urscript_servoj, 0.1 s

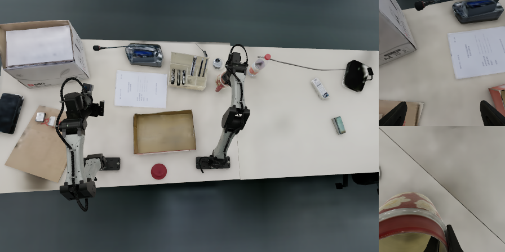R joints -7 129 117 -73 18 36, 451 -412 104, 6 -31 -95, -69 -70 18, 10. L joints 6 63 62 -51 10 12, 296 312 225, 63 -10 -77, -17 -99 -1, 94. Camera 9 8 1331, 15 -14 -98, -1 -99 14
servoj([-0.1152, 2.2464, 2.0501, -1.2790, 0.3077, 0.6325]) # right
rq_move(228) # right
servoj([0.0988, 1.1047, 1.0902, -0.8905, 0.1687, 0.2134]) # left
rq_move(1) # left

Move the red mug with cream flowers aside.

servoj([-0.0918, 2.2533, 2.0696, -1.2591, 0.3767, 0.6687]) # right
rq_move(255) # right
rq_move(0) # left
